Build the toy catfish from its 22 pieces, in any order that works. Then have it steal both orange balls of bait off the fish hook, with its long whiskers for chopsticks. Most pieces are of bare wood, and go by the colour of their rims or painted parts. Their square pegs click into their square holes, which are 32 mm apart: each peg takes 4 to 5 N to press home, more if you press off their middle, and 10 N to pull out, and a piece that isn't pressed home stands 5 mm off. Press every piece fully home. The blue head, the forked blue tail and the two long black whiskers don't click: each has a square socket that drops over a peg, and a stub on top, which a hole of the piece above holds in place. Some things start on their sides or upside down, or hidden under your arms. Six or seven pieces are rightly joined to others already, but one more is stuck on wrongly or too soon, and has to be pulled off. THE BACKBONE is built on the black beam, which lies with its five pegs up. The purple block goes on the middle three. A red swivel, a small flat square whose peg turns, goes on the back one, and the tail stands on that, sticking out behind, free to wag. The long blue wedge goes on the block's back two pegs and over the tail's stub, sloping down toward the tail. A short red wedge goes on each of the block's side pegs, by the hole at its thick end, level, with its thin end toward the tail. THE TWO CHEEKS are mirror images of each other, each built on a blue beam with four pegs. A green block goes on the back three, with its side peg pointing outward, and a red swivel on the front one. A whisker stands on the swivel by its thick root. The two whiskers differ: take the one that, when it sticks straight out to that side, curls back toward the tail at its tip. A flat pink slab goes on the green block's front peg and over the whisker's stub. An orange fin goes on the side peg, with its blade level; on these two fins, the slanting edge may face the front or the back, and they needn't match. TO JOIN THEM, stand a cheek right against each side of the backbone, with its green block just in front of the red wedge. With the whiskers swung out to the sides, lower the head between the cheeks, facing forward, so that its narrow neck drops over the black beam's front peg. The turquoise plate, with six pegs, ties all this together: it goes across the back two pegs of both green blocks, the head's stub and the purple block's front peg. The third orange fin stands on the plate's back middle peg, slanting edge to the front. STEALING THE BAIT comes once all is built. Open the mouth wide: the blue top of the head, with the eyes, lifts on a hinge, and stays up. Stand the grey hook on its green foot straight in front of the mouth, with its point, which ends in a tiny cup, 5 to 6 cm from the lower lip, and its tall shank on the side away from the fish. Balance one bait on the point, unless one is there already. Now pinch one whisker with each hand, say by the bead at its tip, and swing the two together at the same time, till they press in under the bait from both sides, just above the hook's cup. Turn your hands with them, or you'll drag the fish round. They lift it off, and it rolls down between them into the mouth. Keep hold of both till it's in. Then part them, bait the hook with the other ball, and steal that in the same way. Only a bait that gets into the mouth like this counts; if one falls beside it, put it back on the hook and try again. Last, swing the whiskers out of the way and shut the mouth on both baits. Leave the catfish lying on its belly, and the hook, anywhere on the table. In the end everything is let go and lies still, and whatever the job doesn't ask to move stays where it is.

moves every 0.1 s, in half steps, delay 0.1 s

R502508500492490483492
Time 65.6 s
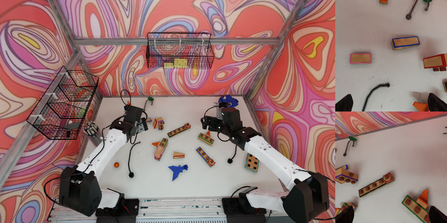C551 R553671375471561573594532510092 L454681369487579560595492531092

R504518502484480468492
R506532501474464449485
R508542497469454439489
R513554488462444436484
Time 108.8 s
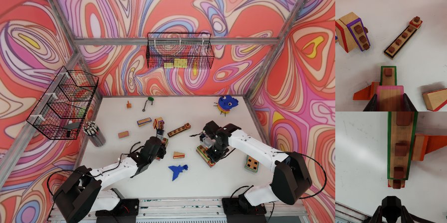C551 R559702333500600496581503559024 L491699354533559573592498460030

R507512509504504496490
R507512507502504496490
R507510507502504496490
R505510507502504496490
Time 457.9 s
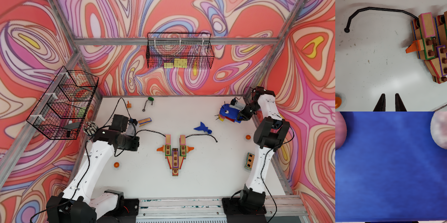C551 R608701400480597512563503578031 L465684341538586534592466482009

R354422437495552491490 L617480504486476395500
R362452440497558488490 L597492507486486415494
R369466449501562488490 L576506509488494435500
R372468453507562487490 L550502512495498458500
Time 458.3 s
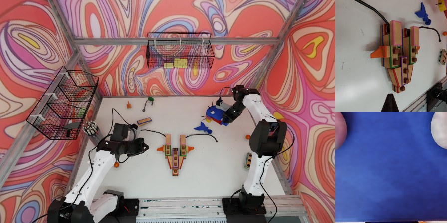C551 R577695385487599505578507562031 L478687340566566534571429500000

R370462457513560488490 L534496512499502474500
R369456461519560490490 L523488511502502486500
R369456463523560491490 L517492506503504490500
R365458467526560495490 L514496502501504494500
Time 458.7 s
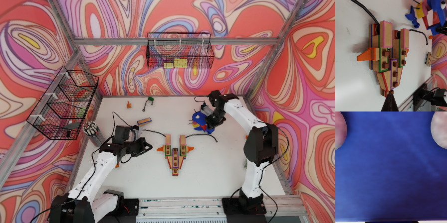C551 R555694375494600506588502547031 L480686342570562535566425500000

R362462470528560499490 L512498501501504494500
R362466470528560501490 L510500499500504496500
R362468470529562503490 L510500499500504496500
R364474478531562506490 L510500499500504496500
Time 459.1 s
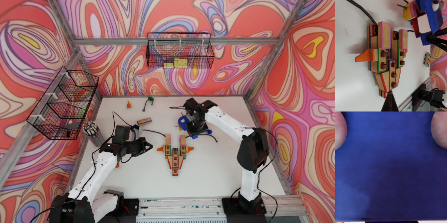C551 R526692363497599515597499526031 L480686342570562535566425500000

R373486479529562509490 L510500499
R414506488525554505490 L510500499
R446518504523544503490 L510500499
R480508522520532502490 L508500499
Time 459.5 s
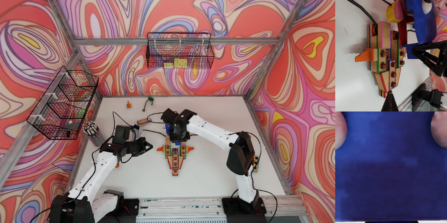C551 R510695355498598518600500509031 L481686342571561534565424500000

R498496534520524502490 L506498499
R506490536518516500490
R508488533516510498490
R510488531516508498490
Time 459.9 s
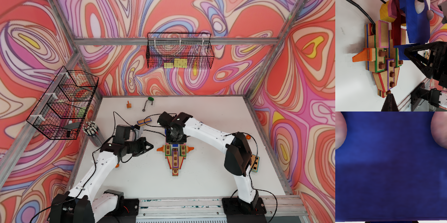C551 R509696356499598520600501501031 L481686342572561534565424500000

R507488529516506498490
R507488529516504498490
R507488529516504496490
R509488529516504496490
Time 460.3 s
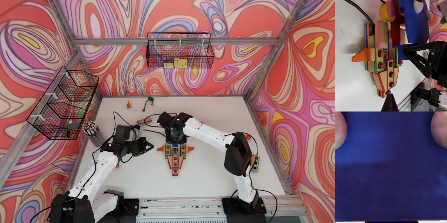C551 R509696356499598520600501500031 L481686342572560534564424499000

R509486529516504496490
R510486531514504498490
R507486529514504498490
R507486529514504498490
R507486527514504498490
R507486527514504498490
R508490531516506498490
R508492533516508500490
R508492533516508500490
R508488533516508500490
R508484533516506500490
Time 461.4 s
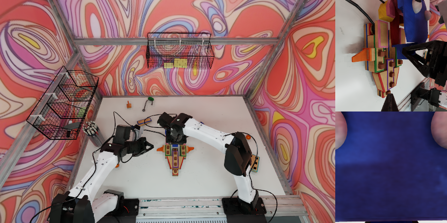C551 R509697356499598521600501499031 L481686342572560534564424499000

R508484533516506498490
R510484531516506498490
R510484531516506498490
R510484531516506498490
R510484531516504498490
R510484531516504498490
R510484531516504498490
R510484531516504498490
R510484531514504498490
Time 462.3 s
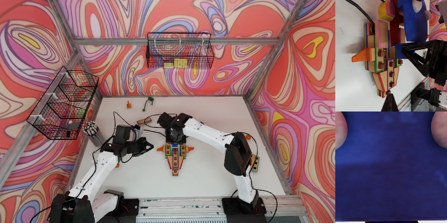C551 R509697357499598522600502499031 L481686342572560534564424499000

R509484529514504498490
R511486525512504499490
R509486525512504499490
R509486523512504499490
R509486523512504499490
R509486523512504499490
R509486523510504499490
R509486523510504499490
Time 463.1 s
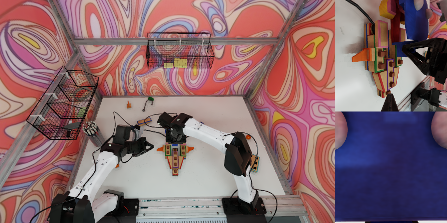C551 R509697358499597523600501498031 L481686342572560534564424499000

R508486519510502499490
R506486517508502499490
R504486516508502499490
R504486516508502499490
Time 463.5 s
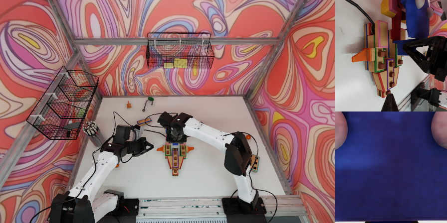C551 R510697359500597524600501498031 L481686342572560534564424499000

R504486516508502499490
R504486514508502499490
R504486514508502499490
R504486514508502501490
R502486514508502501490
R502486514506502501490
R504488514506502501490
R504488514506502499490
R504488514506502499490
R504498514506502501490
R503510512508502501490
R503520512506502501490
R501520512506502501490
R498508516508502503490
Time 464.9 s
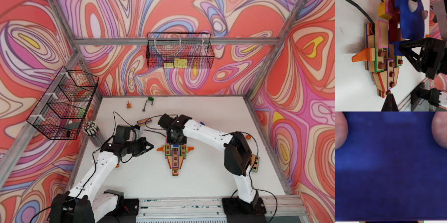C551 R510701358501597523600500498031 L481686342572560534564424499000

R496500519508502503490
R498502516508502503490
R500504514508502503490
R501510512506502501490
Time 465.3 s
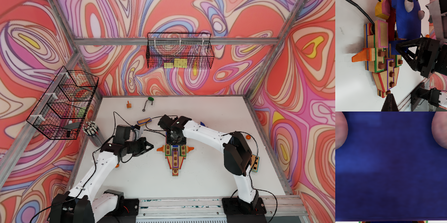C551 R510704358500597524600501498031 L481686342572560534564424499000

R502508514506502501490
R498502516508502503490
R498500514508502501490
R500496514506502501490
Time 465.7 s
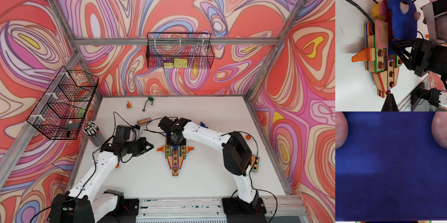C551 R510706358500597524600501498031 L481686342572560534564424499000

R500492514506502501490
R502492514506502501490
R501492512506502501490
R501492512506502499490
R501492512506502499490
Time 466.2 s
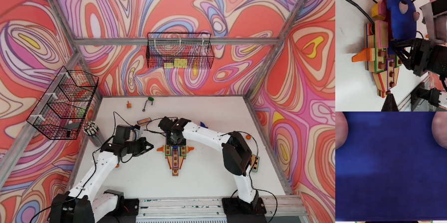C551 R510706358499597525600501498031 L481686342572560534564424499000

R503492512506502499490
R501492512506502499490
R501492512506502499490
R501492512506502499490
R501492512506502499490
R501492512506502499490
R501492512
R501492510
R499494508
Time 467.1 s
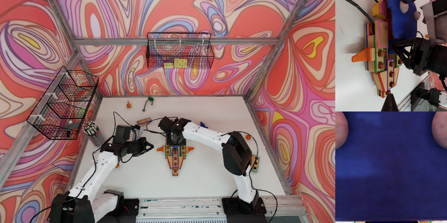C551 R510706359500597526600500497031 L481686342572560534564424499000

R499494508
R499494506
R496498502
R496504496
R495508493
R497512488
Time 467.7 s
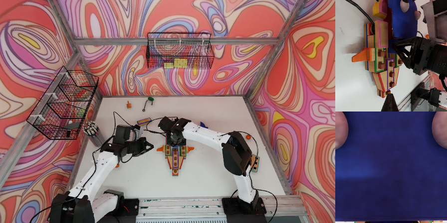C551 R510706359500596527600501496031 L481686342572560534564424499000

R499508490
R495504489
R492504485
R492502485
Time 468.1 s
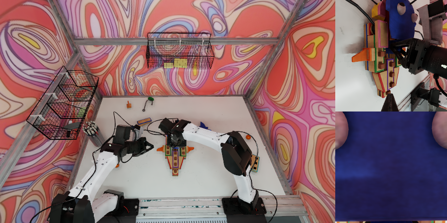C551 R511709358501597526600500495031 L481686342572560534564424499000

R492498487
R493490493
R493488495
R495488495
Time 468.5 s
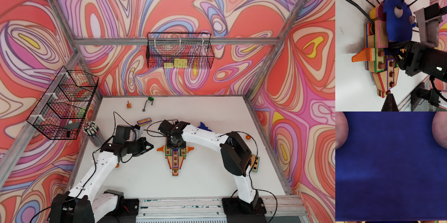C551 R511710358501597526600500495031 L481686342572560534564424499000

R495488495
R495490495
R495488495
R495488493
R495490493
R495490493
R495488495
R495488495
R495490493
R495492491
R495496489
R495494489
R493492491
R493488493
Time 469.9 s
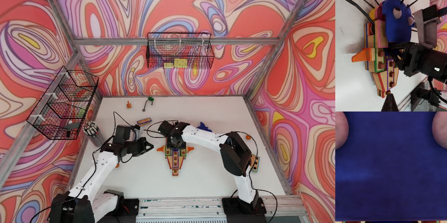C551 R511711357501597526600500495031 L481686342572560534564424499000

R493488495
R495488495
R495488493
R495488493
R495488493
R495488493
R495488493
R495488495
R496486498
R498486502
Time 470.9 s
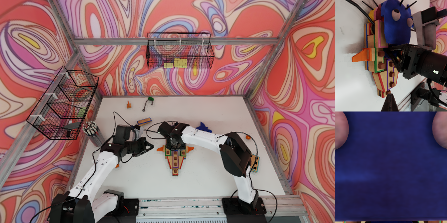C551 R510710356501596526600500496031 L481686342572560534564424499000

R498490502
R498490502
R498492502
R498490502
R498490502
R498492502
R498492502
R498490502
R498492502
R498492502
R498492500
R500494500
R500494500
R500494500
R498492500
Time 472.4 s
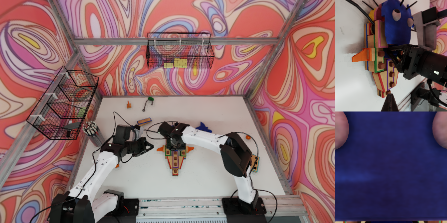C551 R510711356501596526600500496031 L481686342572560534564424499000

R498492500
R498492500
R500494500
R500496500
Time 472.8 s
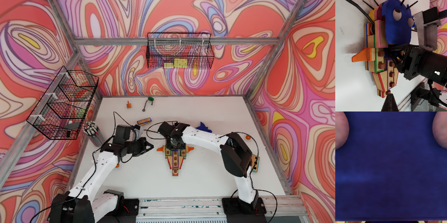C551 R510710356500596527600501496031 L481686342572560534564424499000

R498496500
R500496500
R498494500
R498494500
R500494500
R500494500
R500494500
R500494500
R500494498
R499496494
R499498494
R500500496
hold
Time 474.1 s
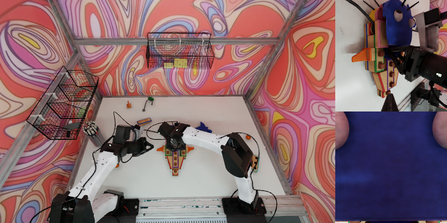C551 R510710355500596527600501496031 L481686342572560534564424499000

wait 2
R502508502
R502514504500502498490
R502518504500502496490
R502522504497500494490
R502524502497500494490
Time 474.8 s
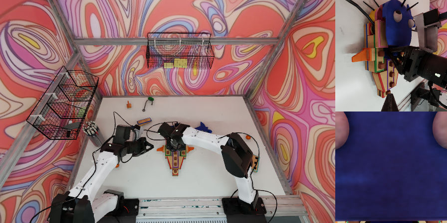C551 R510710355500596528600501496031 L481686342572560534564424499000

R502526502495500495490
R502526502495500495490
R502526500495500495490
R500526500
R500526500498500496490
R498526500498500498490
R498524500498500500490
R505534493494500497490
R511542487489500493490
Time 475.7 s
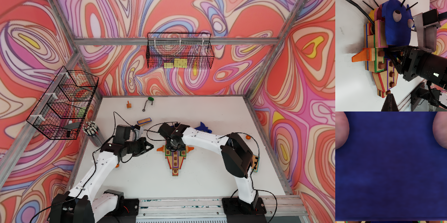C551 R510711355500596528600501496031 L481686342572560534564424499000

R514548482485500490490
R516556478482498488490
R521566471480498486490
R526574465476498483490
R526574465476498483490
R526574465476500483490
R519562474480500486490
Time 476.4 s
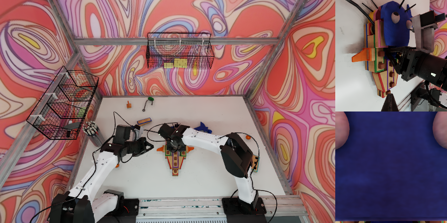C551 R510713355501596527600500496031 L481686342572560534564424499000

R514548482485500490490
R505522491492500497490
R500512498496500498490
R494502503498500502490
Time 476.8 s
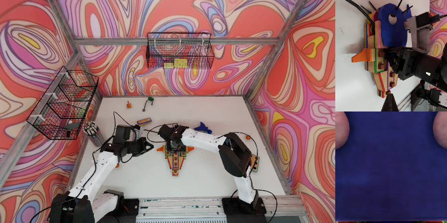C551 R510714355502596527600500496031 L481686342572560534564424499000

R493494505500500504490
R493494505
R493494505
R493494505
R493494505
R493494505
R493494505
R493494505
R495496505
R495496505
R495496505
R494496503
R494496503
R495496505
R495496505
R495496505
R494496503
R494496503
R494498503
R496498502
R496498502500500502514
R496498502500500502505
R496498502
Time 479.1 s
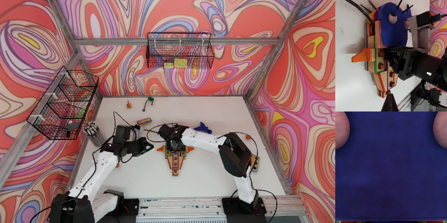C551 R510713355501596527600500496039 L481686342572560534564424499000

hold
hold
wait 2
R495466495500498502500 L496522515489492513500
R493430493503498506500 L489544529479482527500
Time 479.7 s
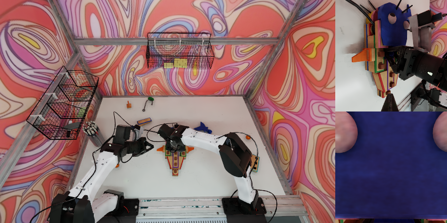C551 R509712355500596528600501496036 L482688342570563533566425502000

R519406488499504510500 L481578546465470548500
R546398479495508513500 L471596560461462563500
R601432482487520524481 L467606558466462568500
R646474491480532533481 L462610553474462568500
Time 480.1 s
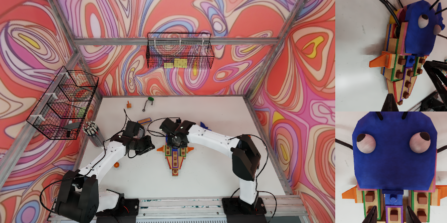C551 R512694355490594532599513494027 L482700348551583525581444520000

R679528497477542541479 L469596530483472548500
R664546505482544548489 L480580514492480531500
R597582503489532544490 L485544512500486516500
R539606506494518535500 L489526509503490510500
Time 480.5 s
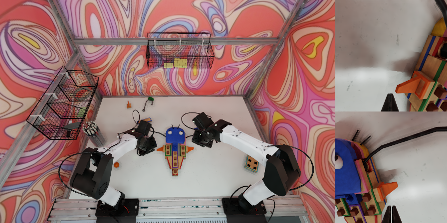C551 R546698356481594528589528464000 L480713350533592521587462531000

R487608506495504523500 L489514507503492508500
R466596506496498515500 L491512505501494506500
R469562512497498510500 L490512501499494506500
R478540505499498506500 L490512499499494506500
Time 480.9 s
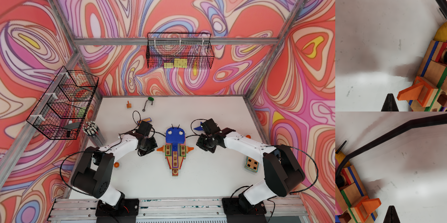C551 R544711357474592528585536462000 L480713351532592523587462531000

R487528495 L490512499499496506500
R493528489494498503500 L492512499499496506500
R496530484492498501500 L492512499499496506500
R498532482490498499500 L492512499499496506500
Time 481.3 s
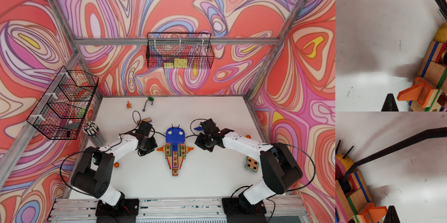C551 R543710359472591530585538463000 L480713351531592523587462531000

R500532482490498499500 L490512499498496504500
R500532480490498499500 L490512499496496504500
R498532480490498499500 L490512497496496504500
R500532480490498499500 L492512497496496504500
R500530482490498499500 L492512497496496504500
R500532480490496497500 L492512497496496504500
R500532480490496497500 L490512497496496504500
R486538484490498499500 L496522504496498504500
R474546487490500499500 L503530510496500504500
R468546488490500499500 L509526509
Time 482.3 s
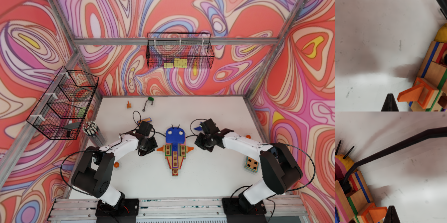C551 R541712358472591529584538462000 L480716351530593521588464532000

R472540487490500499500 L513514507
R477528491494502499500 L517500506
R477520493 L517498506
R477520493 L515500504
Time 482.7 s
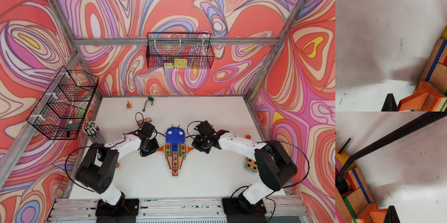C551 R538713357472592528584538461000 L483717350531593521588464531000

R475522491 L515500504
R467518494496496504500 L523494507504500498500
R460512499497494510500 L531488510505502491500
R452504502500490516500 L538482516506504485500
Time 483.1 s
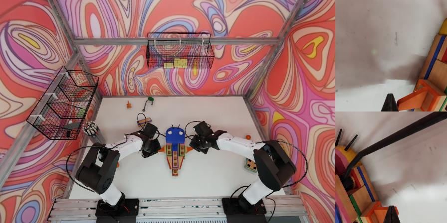C551 R534712357469591529583540462000 L484717349530593521588465531000

R448498502500488518500 L545478519508506481500
R444496503500488520500 L554472518507510477500
R442494501502486520500 L562468517507512475500
R455502497500488514500 L552470516507510477500
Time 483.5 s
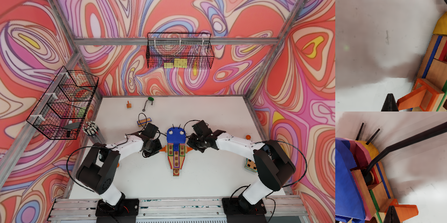C551 R528709359460586531581549467000 L488716350535591521587460528000

R469510496497492508500 L544474517506508481500
R495524493494498499500 L522484516505502491500
R513536490491502491500 L506492515504498498500
R527542487488504485500 L494496515504494504500
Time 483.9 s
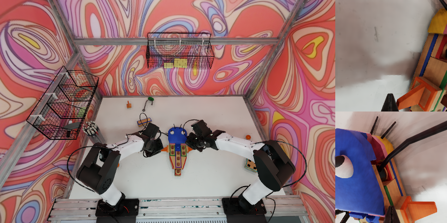C551 R527708359459586531580550468000 L489716349537591520587459527000

R540550483486506480500 L482502514503492508500
R550556480483508476500 L471506513501490512500
R554558478483508474500 L467510510500490514500
R560548477485508478500 L456504505497492512500
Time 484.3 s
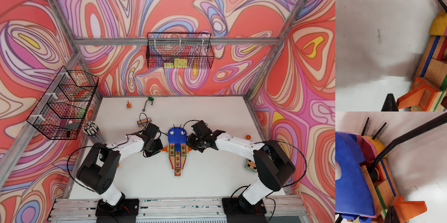C551 R530710358465589530582545465000 L487716350534592521588461528000

R563538474486506484500 L446496502499492510500
R554506461488502487500 L452468487499494508500
R542472449491500491500 L463438472501498506500
R526444443493496493500 L473418459
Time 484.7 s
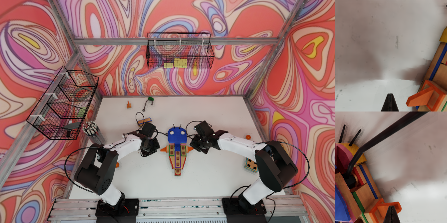C551 R537709356470591529583540461000 L482713349531592522587463532000

R523438439493498493500 L477412454
R516470450489498491500 L482440468499500506500
R512496462489498491500 L486466480497500506500
R511518477487500489500 L489490489497498506500
